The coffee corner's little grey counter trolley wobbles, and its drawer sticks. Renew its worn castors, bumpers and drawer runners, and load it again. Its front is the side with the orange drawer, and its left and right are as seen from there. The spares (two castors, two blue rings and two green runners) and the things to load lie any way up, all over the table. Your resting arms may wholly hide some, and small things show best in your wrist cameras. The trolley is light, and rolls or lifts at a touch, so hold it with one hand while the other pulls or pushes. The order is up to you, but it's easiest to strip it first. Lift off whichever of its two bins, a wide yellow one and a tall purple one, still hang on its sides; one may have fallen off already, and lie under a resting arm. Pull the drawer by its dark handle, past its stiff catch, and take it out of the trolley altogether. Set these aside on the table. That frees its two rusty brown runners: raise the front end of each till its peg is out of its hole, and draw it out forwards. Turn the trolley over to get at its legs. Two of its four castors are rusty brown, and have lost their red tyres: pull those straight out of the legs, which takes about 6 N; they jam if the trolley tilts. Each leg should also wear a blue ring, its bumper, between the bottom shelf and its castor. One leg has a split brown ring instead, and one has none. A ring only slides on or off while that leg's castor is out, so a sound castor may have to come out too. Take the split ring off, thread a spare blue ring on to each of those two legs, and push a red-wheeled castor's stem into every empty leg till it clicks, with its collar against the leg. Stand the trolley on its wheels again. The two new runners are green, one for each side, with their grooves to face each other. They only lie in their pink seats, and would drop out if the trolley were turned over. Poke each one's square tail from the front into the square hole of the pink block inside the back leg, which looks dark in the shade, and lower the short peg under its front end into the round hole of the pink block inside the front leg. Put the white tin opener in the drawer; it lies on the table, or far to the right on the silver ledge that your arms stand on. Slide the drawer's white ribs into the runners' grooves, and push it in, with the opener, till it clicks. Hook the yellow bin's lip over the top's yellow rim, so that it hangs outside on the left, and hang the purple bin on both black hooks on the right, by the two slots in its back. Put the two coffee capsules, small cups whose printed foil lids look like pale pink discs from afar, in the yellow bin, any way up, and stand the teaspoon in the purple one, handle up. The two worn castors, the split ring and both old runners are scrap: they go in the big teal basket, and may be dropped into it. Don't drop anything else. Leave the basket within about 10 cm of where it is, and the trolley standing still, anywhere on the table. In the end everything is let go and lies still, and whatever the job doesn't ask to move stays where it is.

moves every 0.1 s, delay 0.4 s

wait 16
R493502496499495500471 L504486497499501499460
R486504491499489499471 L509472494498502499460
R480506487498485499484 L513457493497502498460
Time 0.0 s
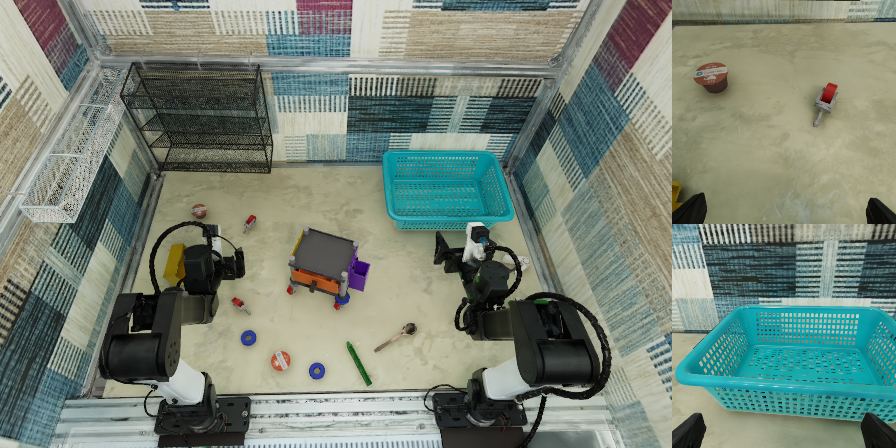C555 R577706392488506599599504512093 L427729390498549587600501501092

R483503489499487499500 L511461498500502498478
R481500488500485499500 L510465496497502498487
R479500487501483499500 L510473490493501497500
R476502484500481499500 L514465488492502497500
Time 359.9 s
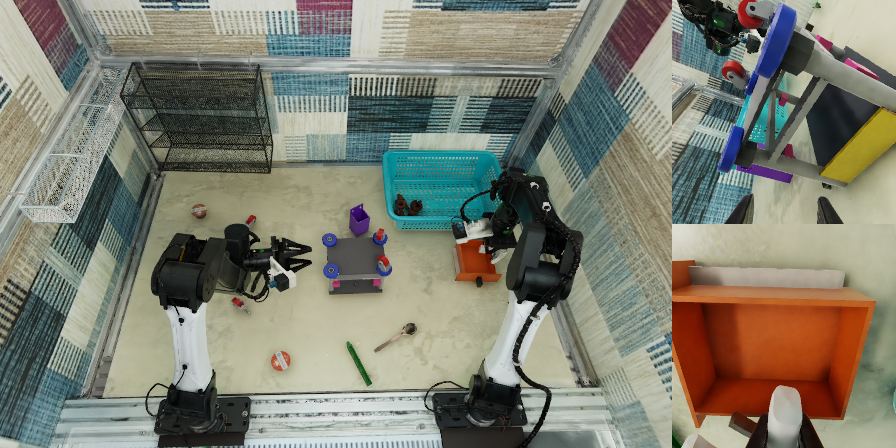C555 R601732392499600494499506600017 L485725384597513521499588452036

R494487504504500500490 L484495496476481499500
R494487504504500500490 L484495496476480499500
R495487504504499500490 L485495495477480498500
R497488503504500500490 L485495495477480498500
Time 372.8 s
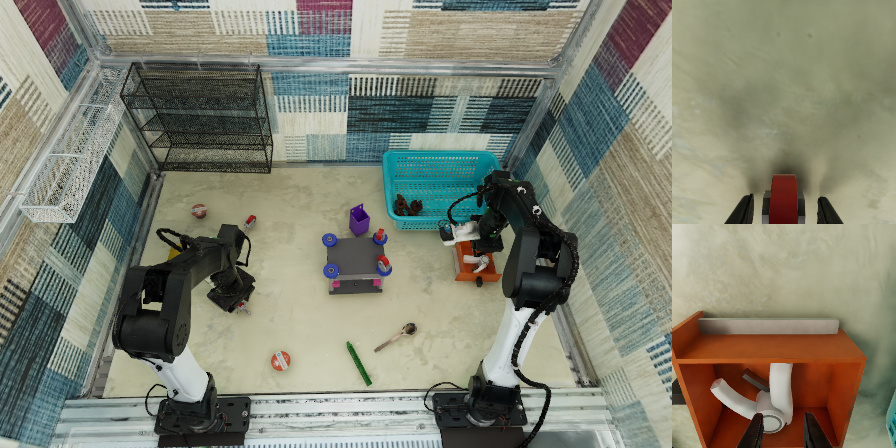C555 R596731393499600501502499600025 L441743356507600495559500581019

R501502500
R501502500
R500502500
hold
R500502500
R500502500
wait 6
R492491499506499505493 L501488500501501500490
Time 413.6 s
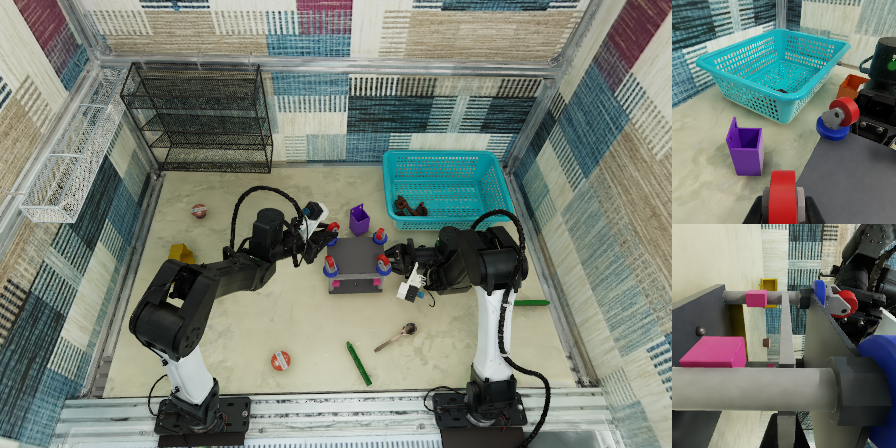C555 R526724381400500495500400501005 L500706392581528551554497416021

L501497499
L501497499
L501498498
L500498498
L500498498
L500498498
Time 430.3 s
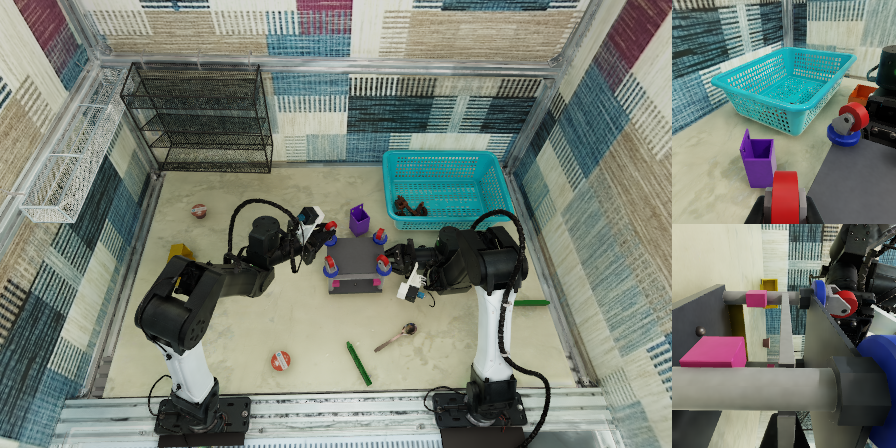C555 R526724381400500495500400501005 L499706392582518554555504416019

L500505498
L500505498
L500505498
L500505497
L500505496
L500505496
L500504495
L500504496
L500504496
L500497499
R501500503 L500487502505500497490
R501500503 L500488502505500497490
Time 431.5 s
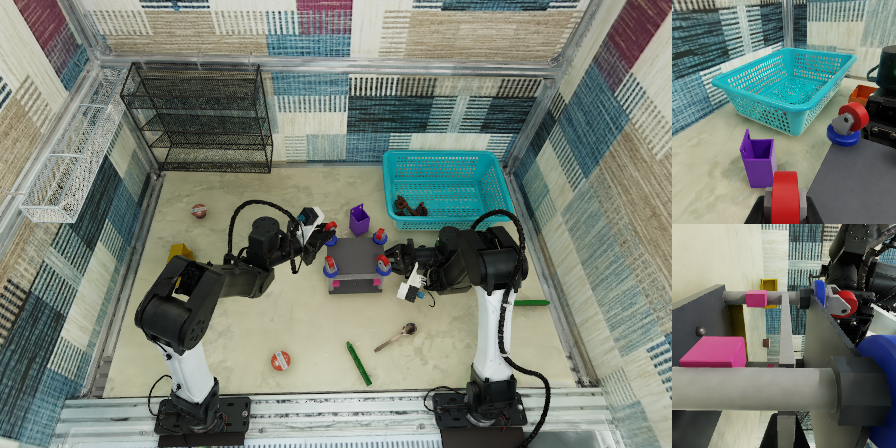C555 R526724381400500494500400501006 L499709391582521554555502416019

R501500503 L500489502505500497490
R500500503 L500490502505500498490
R500500502 L500491502505500498490
R500499502 L500491502505500498490
L500492503505500498490
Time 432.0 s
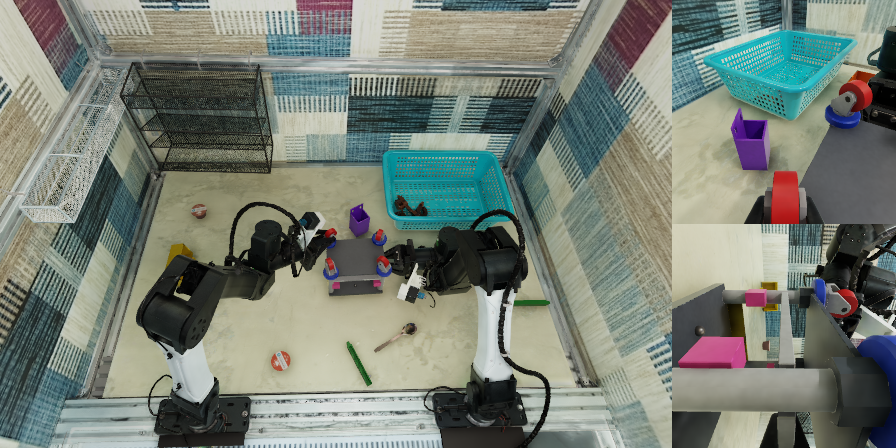C555 R526724381400500494500400501005 L499712391581524553555501416020

L500492502505500498490
L500492502504500498490
L500492502504500498490
L500492503504500498490
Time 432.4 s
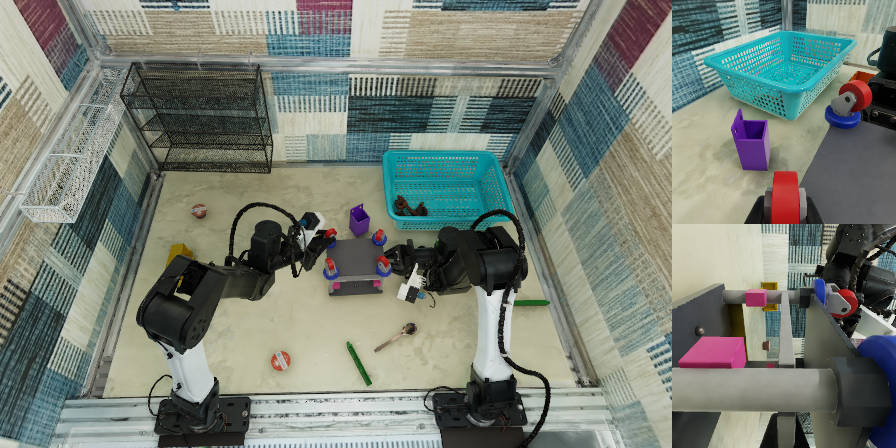C555 R526724381400500494500400501005 L499711391581523554555501416020

L500492502504500498490
L501492502504500498490
L501492502504501498490
L501492502503501498490
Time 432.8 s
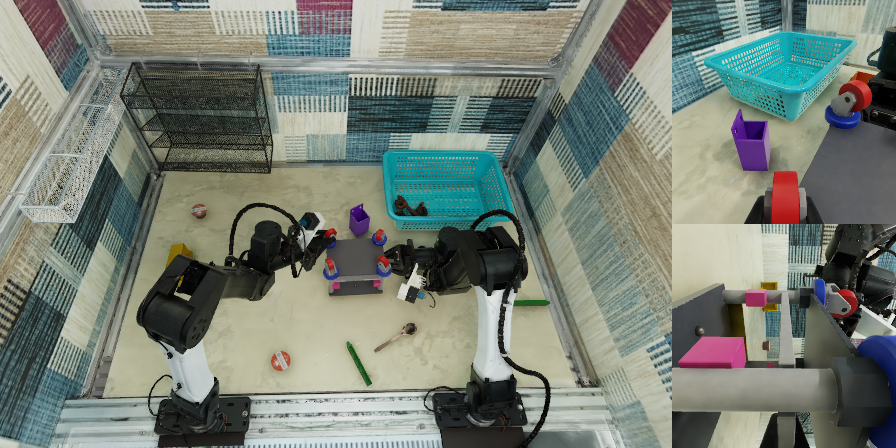C555 R526724381400500494500400501005 L499711391581523554555501416020

L501493502503501499490
L501493502503500499490
L501493501503500499490
L501493502503500499490
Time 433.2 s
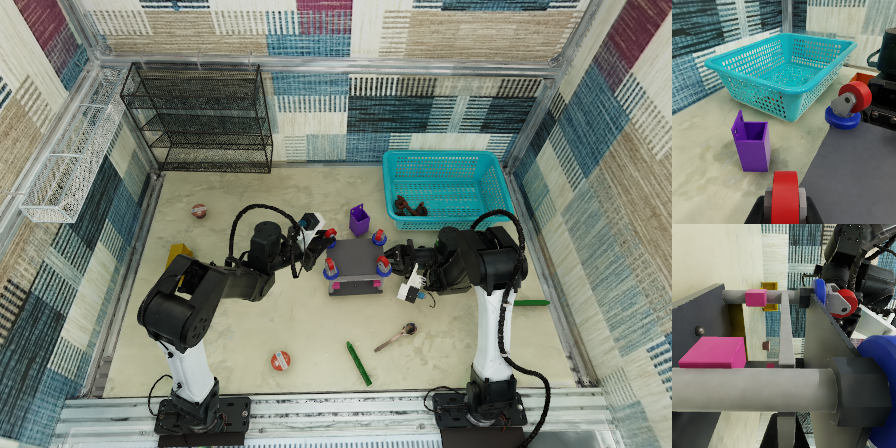C555 R526724381400500494500400501005 L499711390581522554555502416019

L501493502503500499490
L501493502503500499490
L501493501
L501494501
L501494502
L500494502
L500497502
L501500501
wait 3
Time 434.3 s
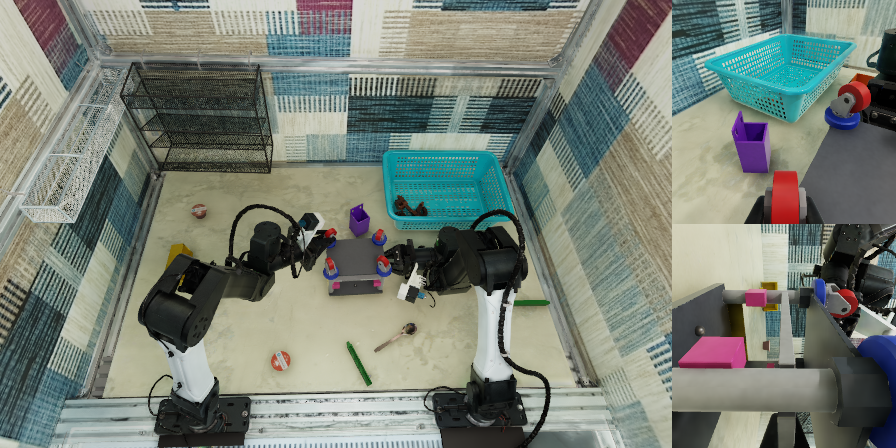C555 R526724381400500494500400501005 L499711391581522554555502416019

hold
hold
L499497500
L500494500
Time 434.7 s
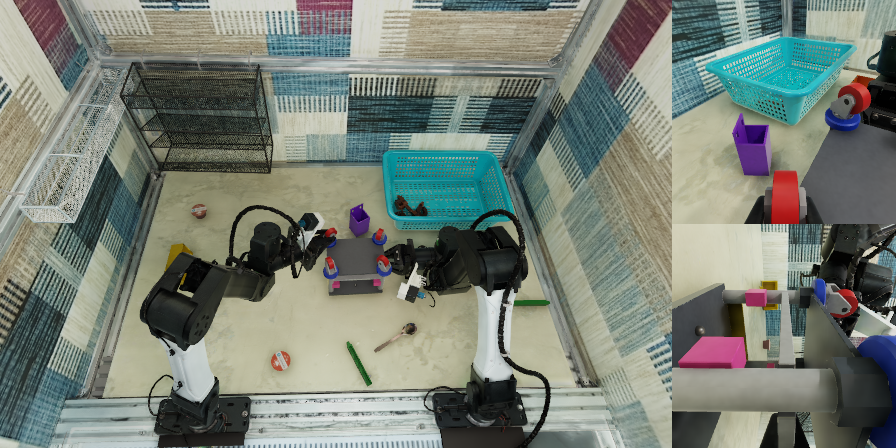C555 R526724381400500494500400501005 L499711391582520554555502416019

L500492500
L500489500
L500486500
L500483500
L500481499
L500478500
L500475500500500499490
L501473500
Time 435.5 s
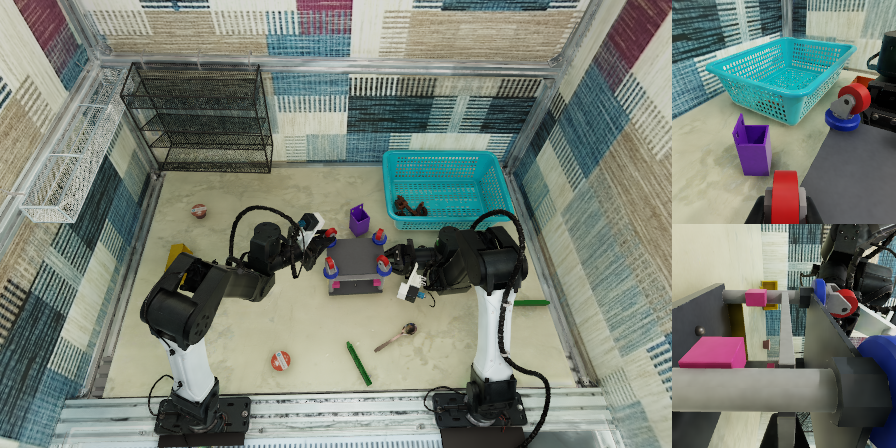C555 R526724381400500494500400501005 L499711391582520554555502416019

L501473502497501500490
L501472503494500501490
L500472504492500503490
L500472503492501503490
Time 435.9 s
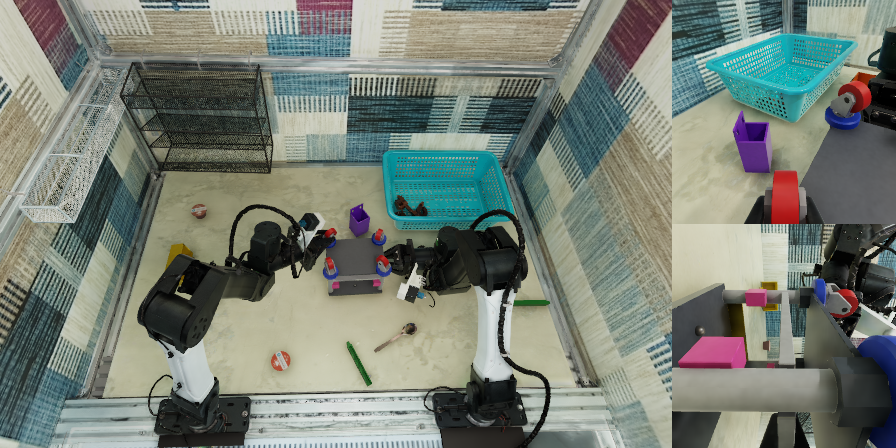C555 R526724381400500494500400502005 L499711391581523554555502417019

L500474502495501502490
L500475501
L500477500
L499478500502500497490
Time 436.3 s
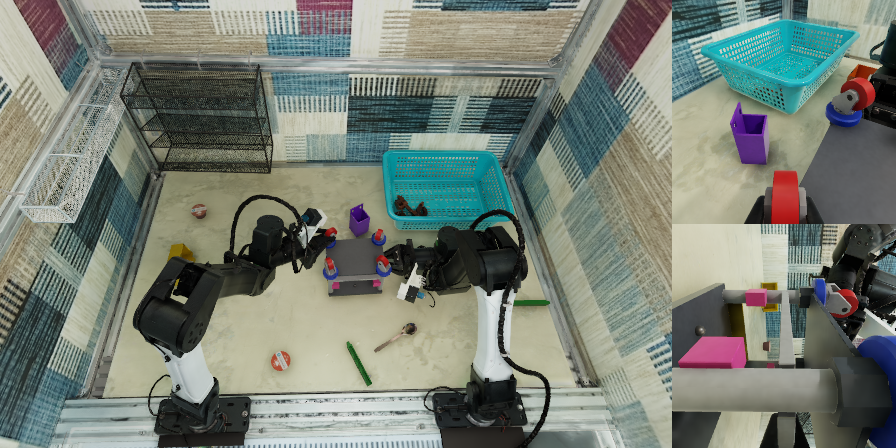C555 R526724381400500493500400502005 L499712391580532551555497416019

L499478500502500497490
L499478500502500497490
L499478500502500497490
L500478500502500497490
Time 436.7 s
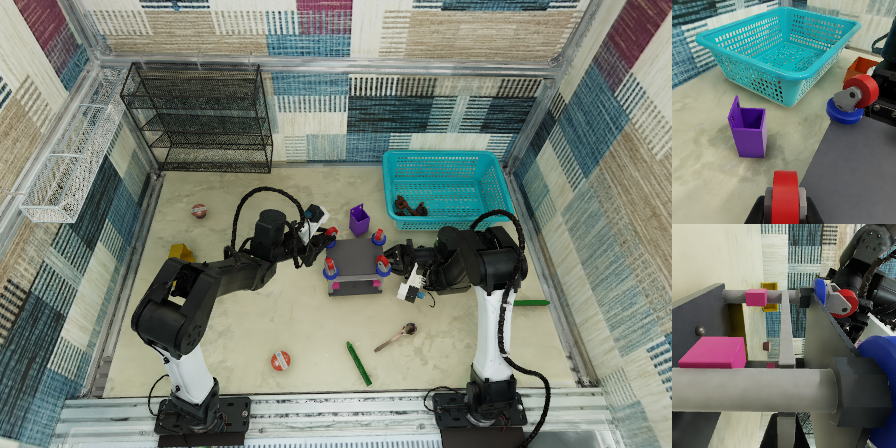C555 R526724381400500493500400502005 L499712391579535550554496416019

L499478500502500497490
L499478500502500497490
L500479501502500497490
L500481503503500497490
R501501502 L501483504504500497490
R501501502 L501484505504499498490
R501501502 L501486505504499498490
L500494504
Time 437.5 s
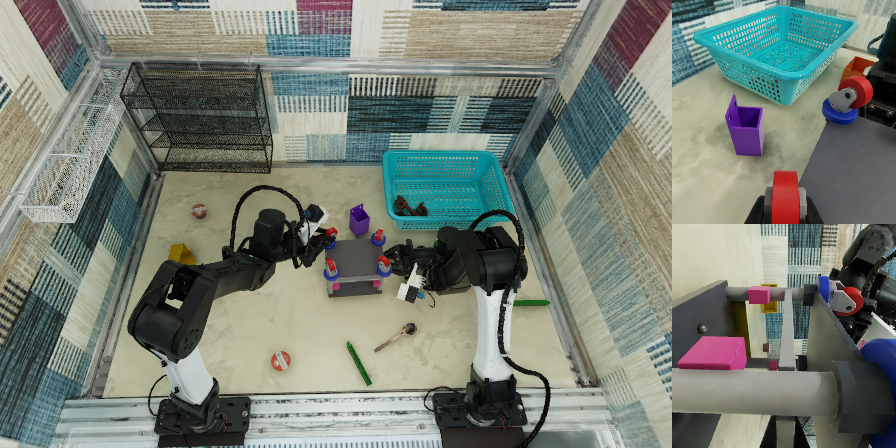C555 R525724380400500493500400502005 L499710390580536549554494416019

L500513501
L500525497494500503490
L500500500500500500490
hold
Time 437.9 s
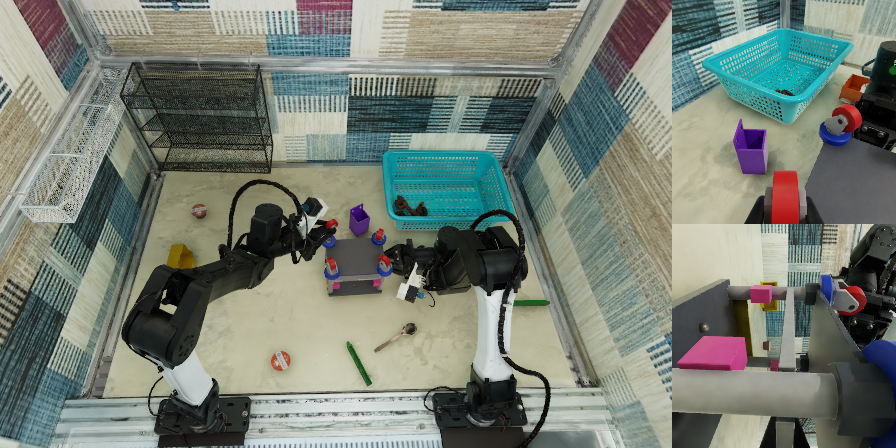C555 R526724381400500494500400502005 L499700392581527552554499416019

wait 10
L501505500498500501490
L503509500497500501490
L503509500497500501490
L503512501496500502490
L502515502495500503490
L503517502494500503490
L503518501494500503490
L502519501495500503490
L502519500495500502490
L502520500495500502490
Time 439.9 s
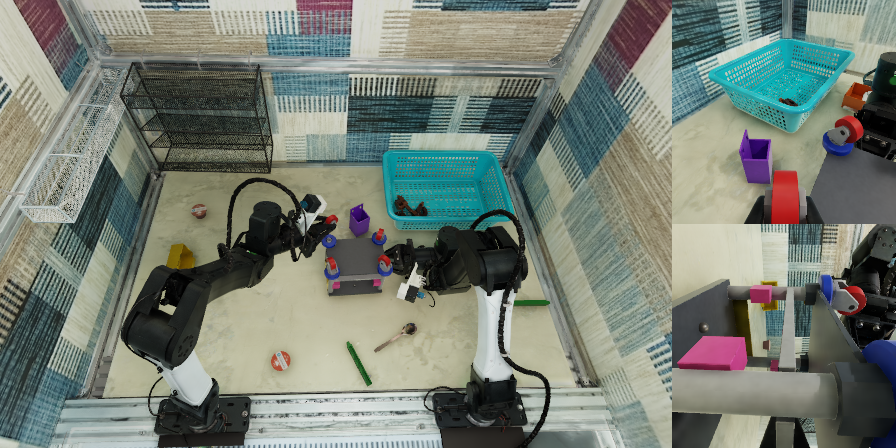C555 R526724381400500494500400502005 L499700393581527552554499416019

L501517500496500502490
L501515500497500502490
L501513499497500502490
L502513499497500502490
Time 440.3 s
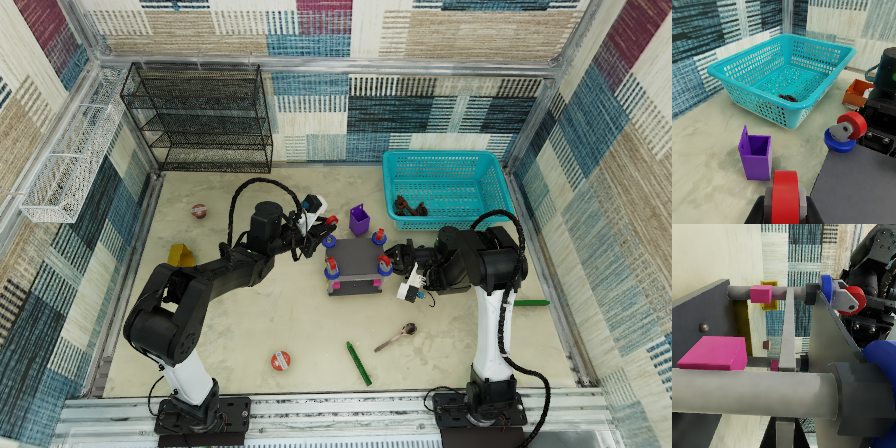C555 R526724381400500494500400502005 L499702393581529552554498416019

L502513499497500502490
L501513499497500502490
L501511499
L501508499
L501505498
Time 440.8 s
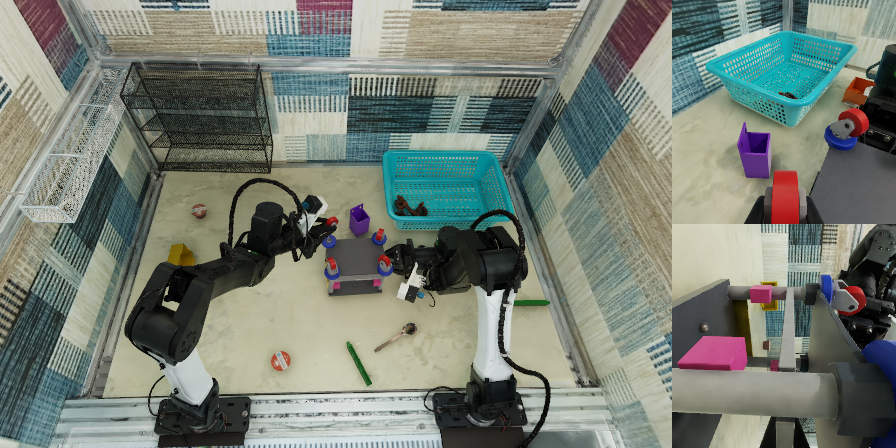C555 R526724381400500494500400501005 L499703393580529552555497416019

L501504498
L501503498
L500503498
L500503499
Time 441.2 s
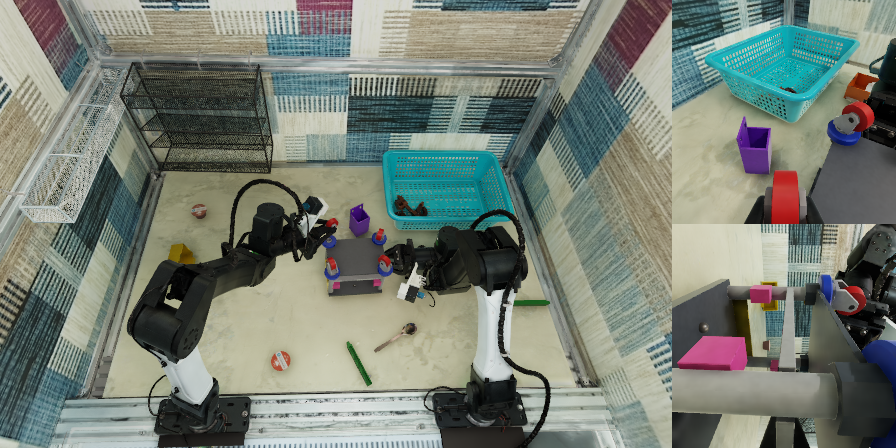C555 R526724381400500494500400501005 L500705393580531551555497416019

L500503499
L500503499
L500503499
L500503499
L500503499
L500503499
L500503499
L500499499
L500495500
L500492498
L499490496
L498489492
L498489490
L498489489
L497491491
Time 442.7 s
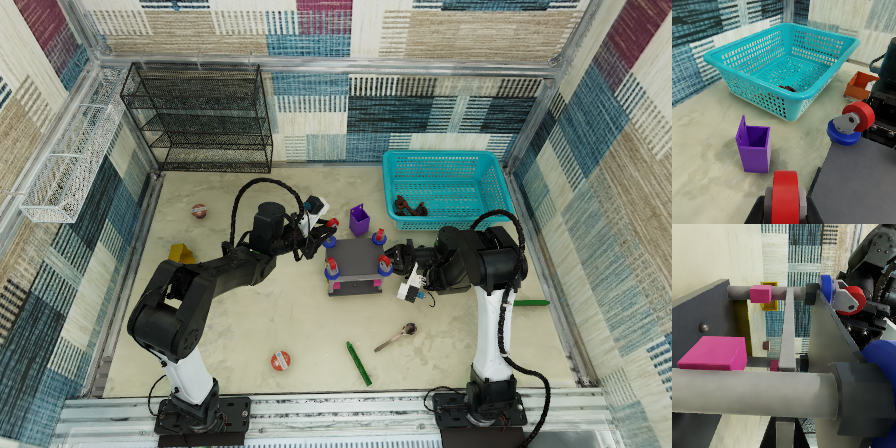C555 R526724381400500494500400501005 L500705393580532551555496417019

L498492491
L498495494503501499490
L498496494503501498490
L498496495503501498490
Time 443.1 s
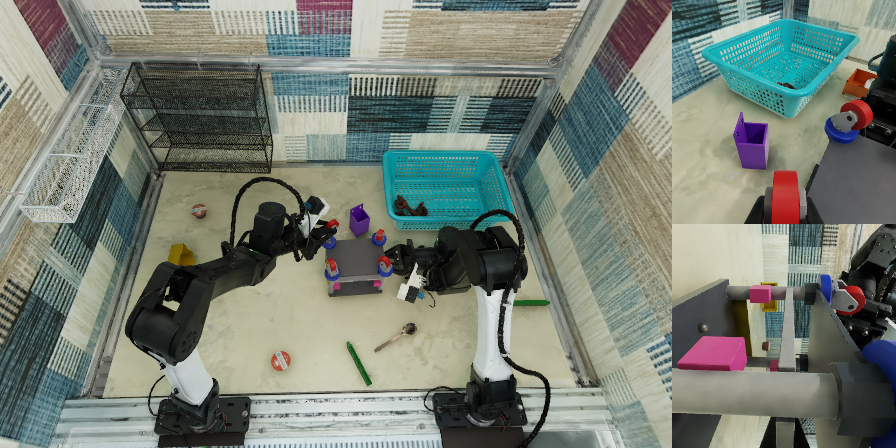C555 R526724381400500493500400500005 L500705392579534550555495417019

L498496495
L498496495
L498496495
L498496495
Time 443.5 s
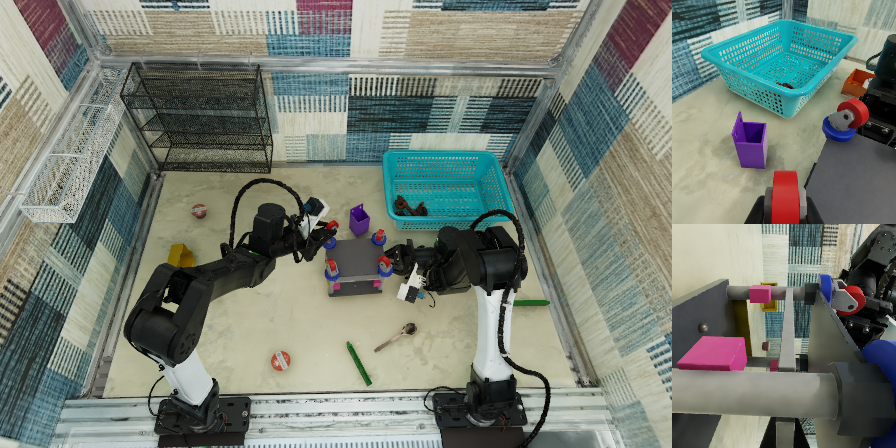C555 R526724381400500493500400500005 L500705392580533551555496417019

L498496495
L499496495
L499496496
L499494499
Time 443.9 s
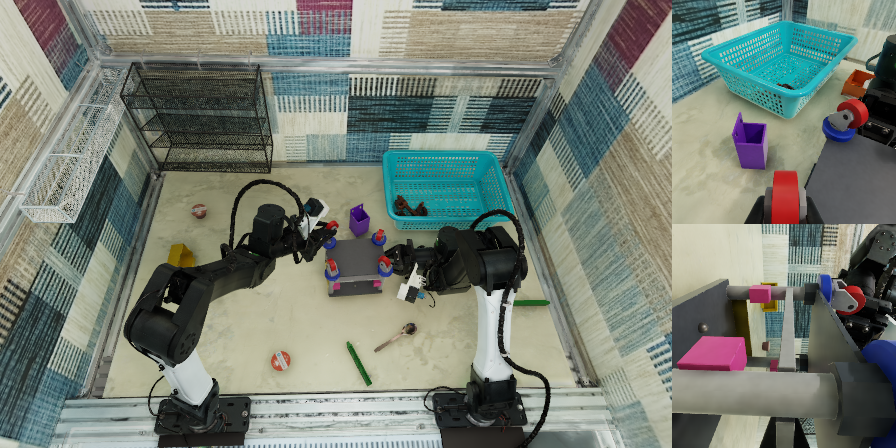C555 R526724381400500493500400500005 L500705391580532551555496417019

L500491501
L500492500
L501493500
L501495501
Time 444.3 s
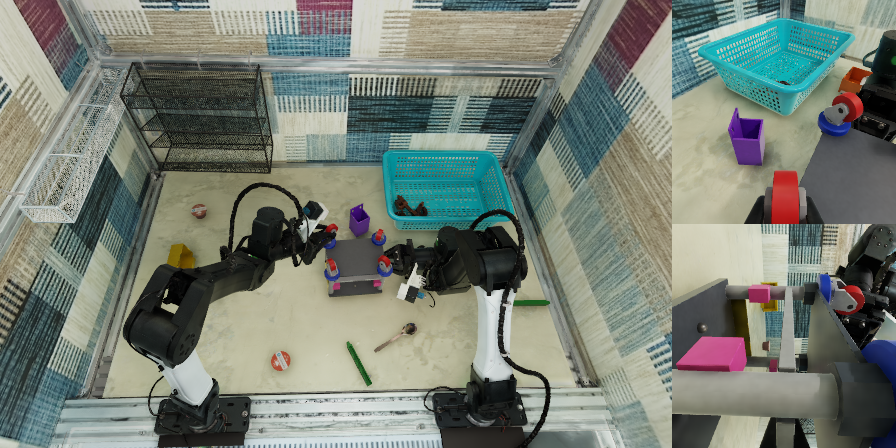C555 R526724381400500493500400501005 L499706390580533550554495416019

L500496502
L500497503
L500497503
L500497502
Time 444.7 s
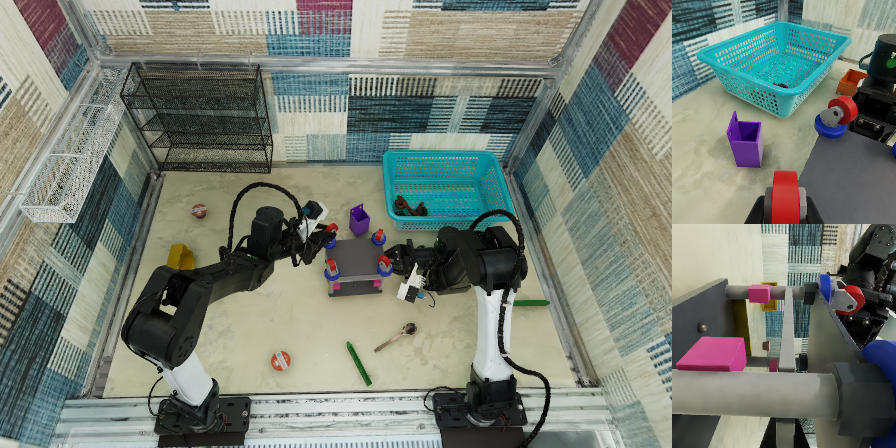C555 R526724381400500494500400501005 L499705389581532549553495416019

L500497502
L500497502
L500497503
L500498503
L500498502
L500497502
L499499504
L498501505501498500490
L498502505
L499504506
L499506506
L499509506
L499511506
L499514506
